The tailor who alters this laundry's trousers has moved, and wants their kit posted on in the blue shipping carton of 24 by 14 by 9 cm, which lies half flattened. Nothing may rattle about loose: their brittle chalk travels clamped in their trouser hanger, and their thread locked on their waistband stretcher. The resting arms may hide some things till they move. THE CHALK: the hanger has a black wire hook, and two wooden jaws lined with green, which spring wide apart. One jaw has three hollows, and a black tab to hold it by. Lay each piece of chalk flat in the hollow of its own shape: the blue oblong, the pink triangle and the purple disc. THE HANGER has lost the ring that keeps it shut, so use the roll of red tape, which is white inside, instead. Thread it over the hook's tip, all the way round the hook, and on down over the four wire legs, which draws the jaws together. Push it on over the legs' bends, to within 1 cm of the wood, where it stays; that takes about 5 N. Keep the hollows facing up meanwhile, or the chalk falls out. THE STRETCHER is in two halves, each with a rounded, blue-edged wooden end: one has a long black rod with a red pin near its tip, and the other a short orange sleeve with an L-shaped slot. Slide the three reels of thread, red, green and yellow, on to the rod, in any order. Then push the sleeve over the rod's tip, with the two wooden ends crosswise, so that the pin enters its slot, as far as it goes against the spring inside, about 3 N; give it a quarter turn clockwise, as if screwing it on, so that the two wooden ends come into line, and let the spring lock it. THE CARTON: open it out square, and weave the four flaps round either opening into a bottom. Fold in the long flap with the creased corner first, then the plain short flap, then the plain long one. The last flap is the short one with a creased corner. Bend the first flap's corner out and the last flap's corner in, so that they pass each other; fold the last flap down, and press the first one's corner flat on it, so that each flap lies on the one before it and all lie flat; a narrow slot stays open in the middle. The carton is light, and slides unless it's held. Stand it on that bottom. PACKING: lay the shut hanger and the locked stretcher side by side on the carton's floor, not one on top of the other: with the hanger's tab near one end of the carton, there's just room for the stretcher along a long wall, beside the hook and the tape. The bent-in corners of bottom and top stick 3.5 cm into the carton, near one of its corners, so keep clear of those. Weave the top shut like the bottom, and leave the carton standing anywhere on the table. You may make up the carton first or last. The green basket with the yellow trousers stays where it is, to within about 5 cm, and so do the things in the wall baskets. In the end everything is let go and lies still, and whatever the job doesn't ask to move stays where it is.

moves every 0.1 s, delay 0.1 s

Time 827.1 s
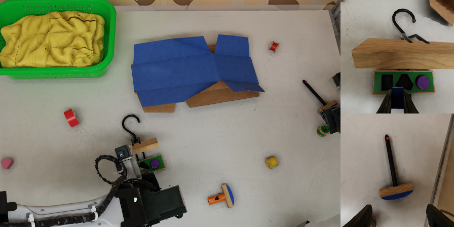C567 R613698338499584554592480533076 L477698295489576565595488530017

R491492505503496505500 L495501500
R491492505503496505500 L495500500
R491492505503496505500 L496500500
R491492505503496505500 L496500500
R492493505503496504500 L496500500
R494495503502497503500 L496500500
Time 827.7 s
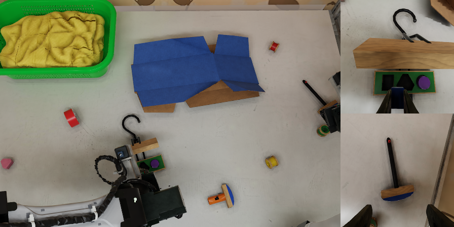C567 R612697339496583555592481534076 L477698295489576565595489530017

R496497501 L496500500
R497498501 L496500500
R498498501 L496500500
R499498501 L497500499
R499498501
